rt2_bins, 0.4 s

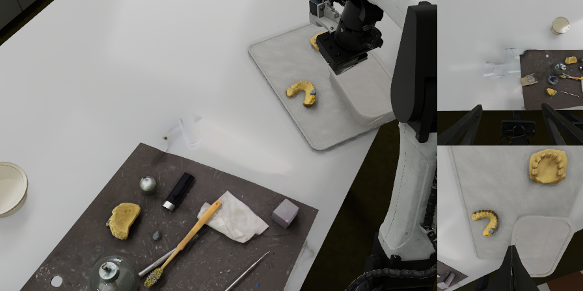R 248 -555 80, 6 -8 -99, -52 -85 4, 1. L 270 271 314, 47 2 -88, 4 -100 0, 94. Camera 119 76 776, 28 -44 -85, -84 -53 0

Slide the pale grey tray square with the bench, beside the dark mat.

0 127 91 125 111 131 125 250 128 128 128 128 128 128 0
